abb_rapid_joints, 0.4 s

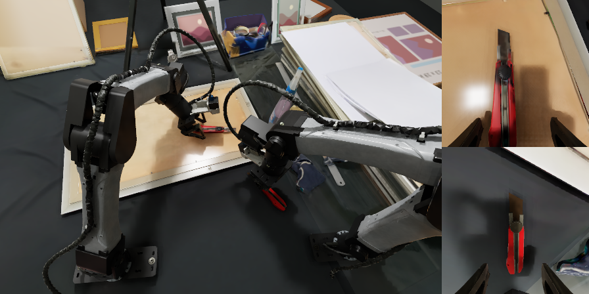R joints 47 99 66 -62 0 9, 190 -107 67, -7 -6 -100, 62 -79 1, 58. L joints -18 133 103 -58 36 72, 397 79 47, -15 -56 -81, -99 6 15, 74. Camera -2 71 635, 48 -8 -88, -7 -100 5
T_ROB_R: MoveAbsJ [47.0,99.0,66.0,-62.1,-0.4,8.7], vmax, fine, tool0;
T_ROB_R: g_MoveTo 57.8;
T_ROB_L: MoveAbsJ [-18.1,132.6,102.8,-58.2,35.6,72.1], vmax, fine, tool0;
T_ROB_L: g_MoveTo 74.1;

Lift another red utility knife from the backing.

T_ROB_R: g_MoveTo 57.6;
T_ROB_L: MoveAbsJ [-17.9,129.4,104.8,-60.4,34.4,72.4], vmax, fine, tool0;
T_ROB_L: g_MoveTo 74.2;
